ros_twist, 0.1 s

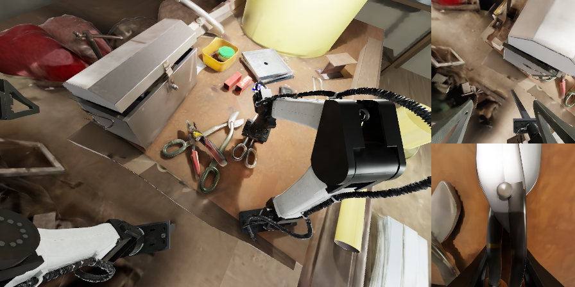R 325 -237 16, 12 -2 -99, -52 -85 -4, 47. L 281 387 304, 46 -2 -89, -2 -100 1, 94. Camera 34 15 574, 44 -15 -89, -13 -99 10

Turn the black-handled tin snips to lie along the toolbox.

right_twist: {linear: {x: 0.006, y: 0.003, z: 0.005}, angular: {x: 0.00, y: 0.00, z: 0.00}}
right_gripper: {position: 0.002}
left_twist: {linear: {x: 0.000, y: 0.000, z: 0.000}, angular: {x: 0.00, y: 0.00, z: 0.00}}
left_gripper: {position: 0.094}
